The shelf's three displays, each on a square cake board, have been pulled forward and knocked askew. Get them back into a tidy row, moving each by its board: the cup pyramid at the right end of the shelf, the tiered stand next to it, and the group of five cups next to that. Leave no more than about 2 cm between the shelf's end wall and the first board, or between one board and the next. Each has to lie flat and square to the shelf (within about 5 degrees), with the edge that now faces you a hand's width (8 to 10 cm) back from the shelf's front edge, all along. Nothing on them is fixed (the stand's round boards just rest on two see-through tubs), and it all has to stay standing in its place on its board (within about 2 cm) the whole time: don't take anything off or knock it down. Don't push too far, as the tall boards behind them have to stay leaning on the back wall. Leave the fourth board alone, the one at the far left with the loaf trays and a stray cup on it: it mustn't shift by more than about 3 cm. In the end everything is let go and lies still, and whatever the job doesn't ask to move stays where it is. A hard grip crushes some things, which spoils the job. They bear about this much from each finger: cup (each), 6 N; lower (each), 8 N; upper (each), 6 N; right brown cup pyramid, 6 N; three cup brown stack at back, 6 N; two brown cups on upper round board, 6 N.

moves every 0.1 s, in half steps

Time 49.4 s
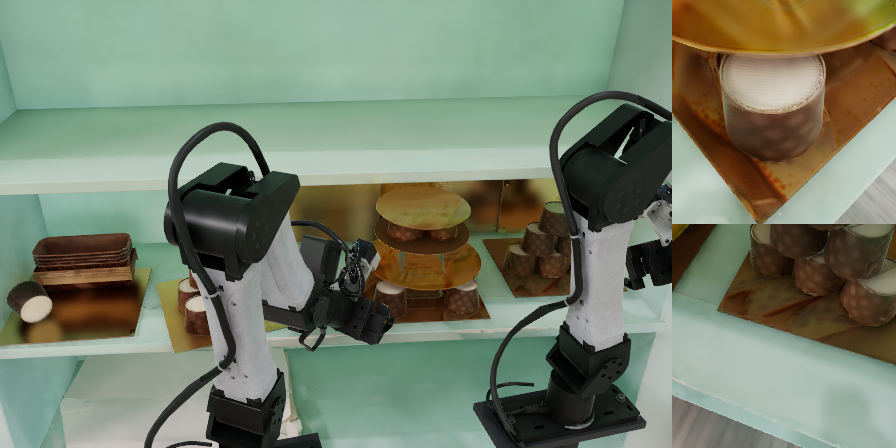C528 R619636465468562572592501540091 L516660467553555564578496438089

L488466511512488499505
L484464514514486497500
L483464518514486497500
L483462518514488497500
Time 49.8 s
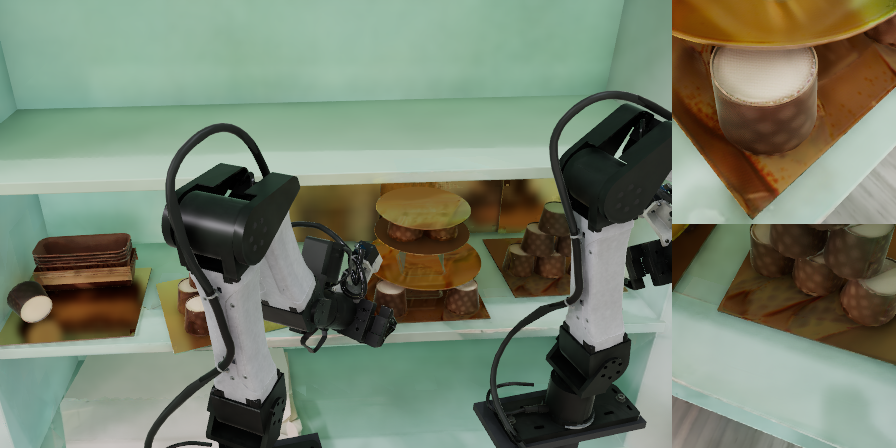C528 R619636465468562572592501540091 L516661466553556564578496438091

L484462520516488497500
L484460520516488497500
L485468517512490498500
L488482511508492498500
